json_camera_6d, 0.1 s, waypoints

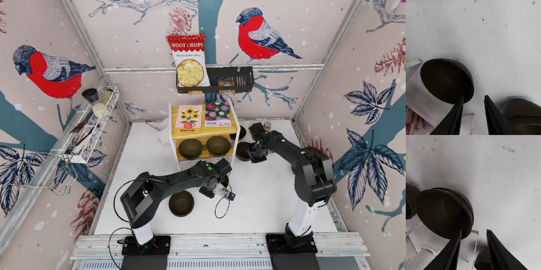R 262 122 943, -4 45 89, 27 87 -42, 40. L 43 260 845, 12 49 86, -48 79 -38, 35. Camera 897, -2 -64 -77
{"right": {"position": [0.262, 0.122, 0.943], "rotation": [0.963, -0.221, 0.156, 0.267, 0.866, -0.422], "gripper": 0.040}, "left": {"position": [0.043, 0.260, 0.845], "rotation": [0.868, 0.372, -0.329, -0.483, 0.789, -0.381], "gripper": 0.035}}

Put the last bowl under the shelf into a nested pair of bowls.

{"right": {"position": [0.258, 0.133, 0.974], "rotation": [0.964, -0.214, 0.158, 0.262, 0.873, -0.412], "gripper": 0.040}, "left": {"position": [0.047, 0.270, 0.868], "rotation": [0.870, 0.371, -0.326, -0.479, 0.791, -0.380], "gripper": 0.036}}
